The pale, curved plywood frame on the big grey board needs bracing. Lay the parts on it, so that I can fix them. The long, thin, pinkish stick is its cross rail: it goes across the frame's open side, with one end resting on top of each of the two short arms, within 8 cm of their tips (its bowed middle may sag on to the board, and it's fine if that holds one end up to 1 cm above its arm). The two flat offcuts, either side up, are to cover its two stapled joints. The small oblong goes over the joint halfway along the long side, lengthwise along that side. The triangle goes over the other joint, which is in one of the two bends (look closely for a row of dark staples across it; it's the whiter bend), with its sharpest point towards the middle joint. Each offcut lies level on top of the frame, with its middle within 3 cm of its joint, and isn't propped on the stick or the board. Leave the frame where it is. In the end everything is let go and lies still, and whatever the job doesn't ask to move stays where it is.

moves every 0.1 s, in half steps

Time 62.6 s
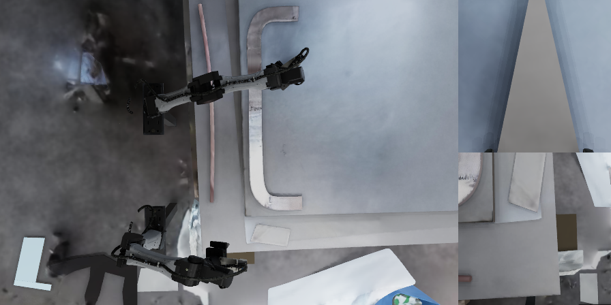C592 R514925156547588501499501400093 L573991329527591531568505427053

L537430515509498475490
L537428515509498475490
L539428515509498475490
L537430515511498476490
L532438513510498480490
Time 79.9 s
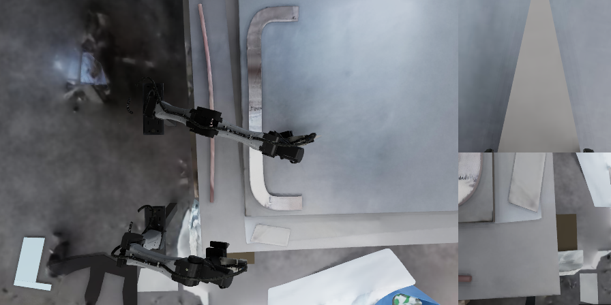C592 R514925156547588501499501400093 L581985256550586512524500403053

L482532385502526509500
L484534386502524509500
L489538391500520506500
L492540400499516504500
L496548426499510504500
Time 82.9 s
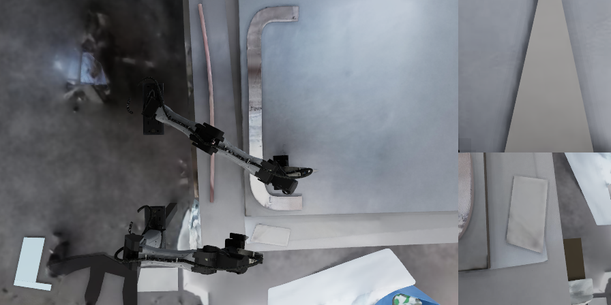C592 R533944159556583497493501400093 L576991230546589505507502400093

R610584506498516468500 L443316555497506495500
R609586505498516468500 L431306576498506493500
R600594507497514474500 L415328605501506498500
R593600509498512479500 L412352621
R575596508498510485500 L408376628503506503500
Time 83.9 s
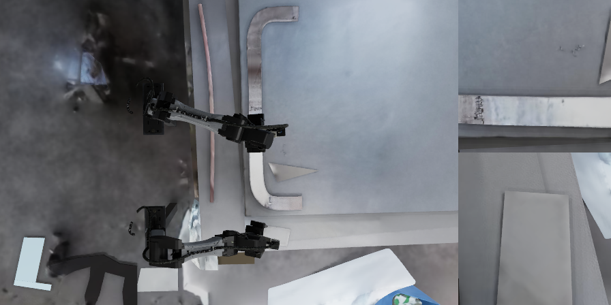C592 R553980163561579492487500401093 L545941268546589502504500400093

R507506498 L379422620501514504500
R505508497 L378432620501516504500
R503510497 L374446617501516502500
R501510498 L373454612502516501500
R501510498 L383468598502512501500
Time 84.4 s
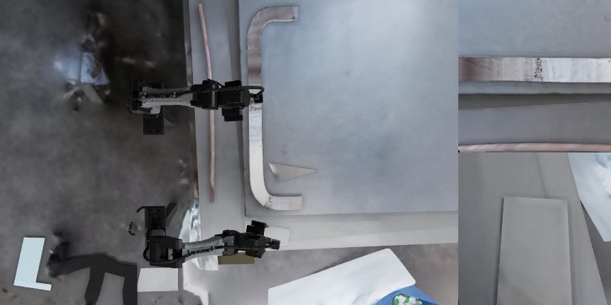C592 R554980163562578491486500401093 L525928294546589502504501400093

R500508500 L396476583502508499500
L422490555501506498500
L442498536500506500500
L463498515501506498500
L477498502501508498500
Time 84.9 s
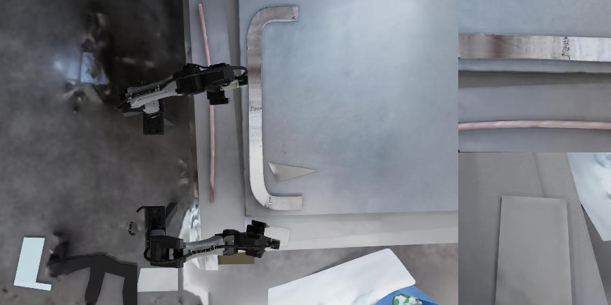C592 R554981163562578490485499401093 L514926306546589503505501400093

L483496495501506496500
L483494495501506496500
L484494498
L484494498
L486494498
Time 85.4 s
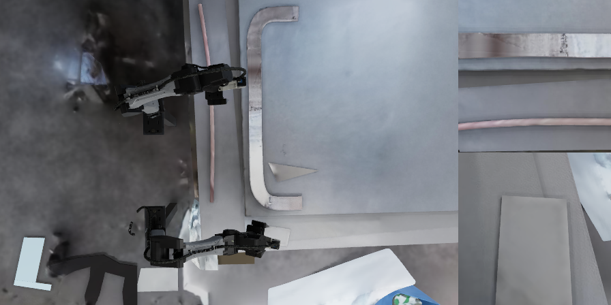C592 R554981163562578490485499401093 L512926305546589502503501400093

L492494500
hold
hold
hold
hold
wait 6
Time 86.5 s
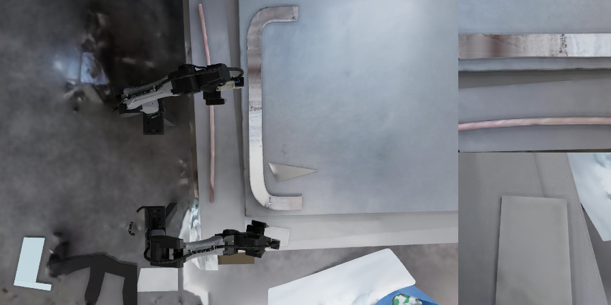C592 R554981163562578490485499401093 L512925305547588502502501400093

hold
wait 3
R504504501501500498500
R508508500501500496500
R514526502500500492500
R518540503501500490500
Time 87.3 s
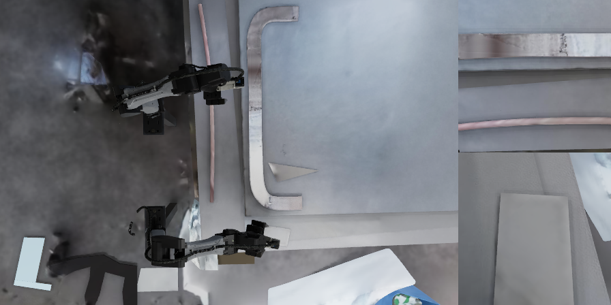C592 R554984163562578490485499401093 L512925305547588502502501400093

R513554504500500492500
R511556505502500494500
R512542503502500494500
R512530501502500494500
R512518501500500494500
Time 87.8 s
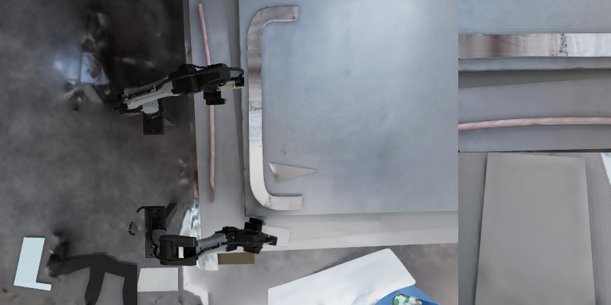C592 R553997164560579491486499401093 L512925305547588502502501400093

R512514501502502494500
R508510500
R506506500
R502506499
R502506499
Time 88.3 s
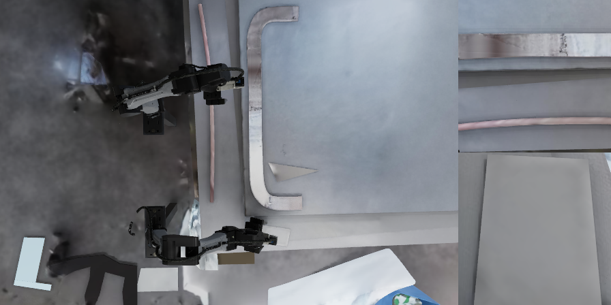C592 R554998164562578491485500401093 L512925305547588502502501400093

R500506500
R500506500
R498506499
R498506499
R498506499
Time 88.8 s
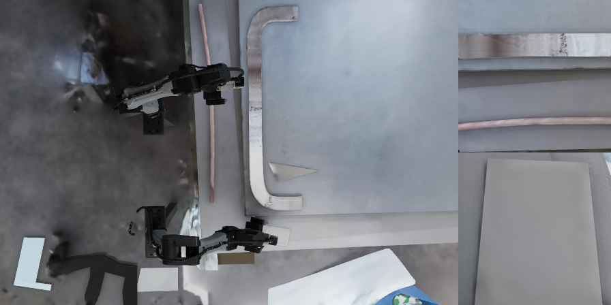C592 R554998164563577491485500401093 L512925305547588502502501400093

R496506499
R496506499
R496506499
R496506499
R496506499
R496506499
R496506499
R496504499
R496504499499500504460
R496506499499500504460
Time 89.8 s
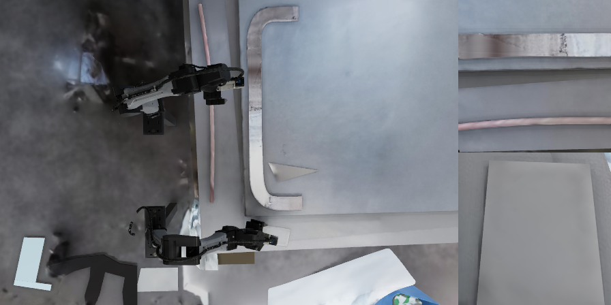C592 R555998164563577491485501401073 L512925305547588502502501400093

R494504498499500504460
R494504498499500504460
R494504498497500503460
R494504498499500504460
R490500497498500506490
R486496498497500510490
R482478497497500512490
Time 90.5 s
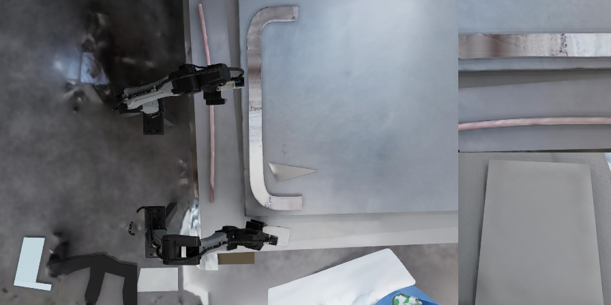C592 R555998164563577491485501401072 L512925305547588502502501400093

R480456497499500512490
R486434498498500508490
R494416498499500502490
R509414498500500494490
R523410498500500485490
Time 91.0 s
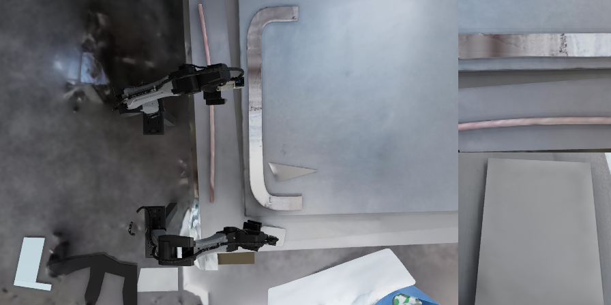C592 R550995164554584491485499401072 L512925305547588502502501400093

R530416498499500481490
R532422498500500479490
R532426498500500477490
R534426499500500477490
R535426499500500477490
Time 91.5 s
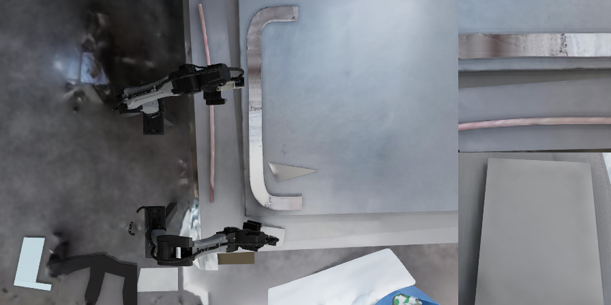C592 R550994164553584491485499401072 L512925305547588502502501400093

R534426499500500477490
R534432499500500477490
R523454498499500483490
R513480499498498491490
R506500500
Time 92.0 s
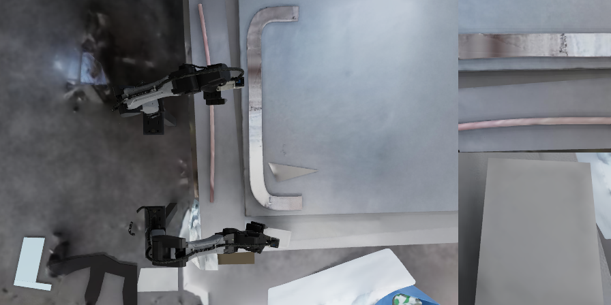C592 R554984164561578491485500401072 L512925305547588502502501400093

R502502499
hold
R502504501
R500504500
R500506500
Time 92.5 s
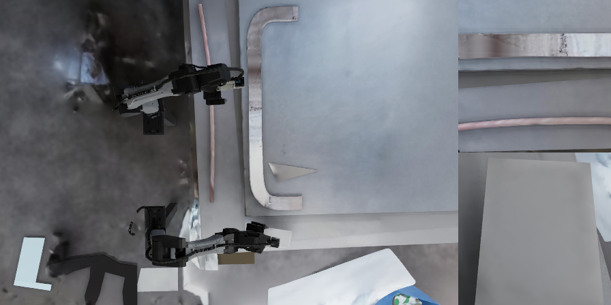C592 R554984164562578491486500401072 L512925305547588502502501400093

R498506499
R498506499
R498506499
R498506499
R498506501
R498506501
R498506499
R498506499
R498506499
R498506501
R498496514501498502490
R499488527500494500490
R505464566501480498490
R509438602502468494490
R515418633503454490490
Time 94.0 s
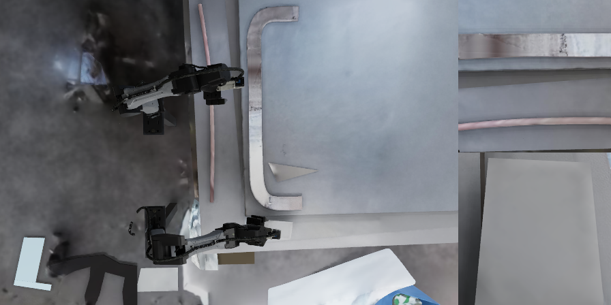C592 R556981174563578496496499400072 L512925305547588502502501400093

R515408647504446487490
R506412657504438487490
R499418662503434488490
R489430665503428490490
R483444666504424493490
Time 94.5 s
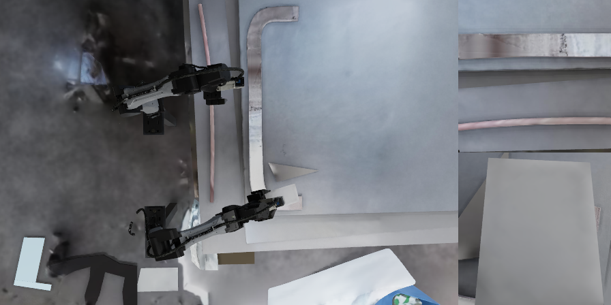C592 R559966205566571523534498406072 L512925305547588502502501400093

R475468665501420498490
R467490665499416502490
R456502664496414505490
R449504662496412505490
R445508659496412507490
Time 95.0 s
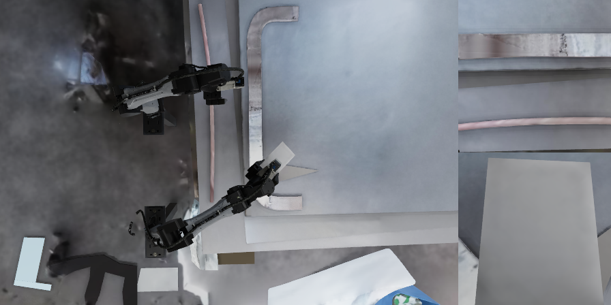C592 R556964238549571551575496434072 L512925305547588502502501400093

R440516656495412509490
R436530648494416513490
R431542645491418516490
R433550635491428516490
R438556626493436517490
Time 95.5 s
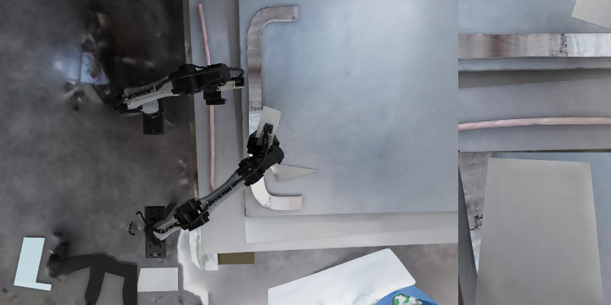C592 R551969269520574565597494477072 L512925305547588502502501400093

R444562603494448515490
R453564587496458513490
R463568558496470513490
R471570544499478512490
R473566522496486513490
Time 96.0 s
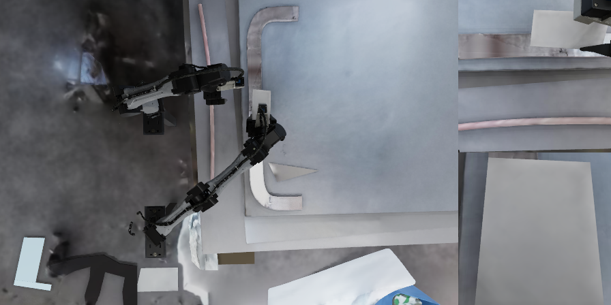C592 R548982286506575565600495497072 L512925305547588502502501400093

R473558509496490513490
R472542503498492514490
R474530503499494512490
R474528503499494512490
R476530504499494512490
